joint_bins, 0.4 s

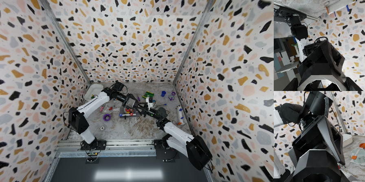R joints 31 56 20 46 -34 32, 220 -64 283, 41 90 14, 84 -32 -44, 58. L joints -35 100 91 -50 63 -106, 233 -40 282, -31 -87 -38, 84 -44 31, 70. Camera -138 -48 898, 64 -2 -77, -1 -100 1

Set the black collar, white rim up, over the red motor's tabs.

128 128 128 128 128 128 47 128 128 129 127 128 128 183
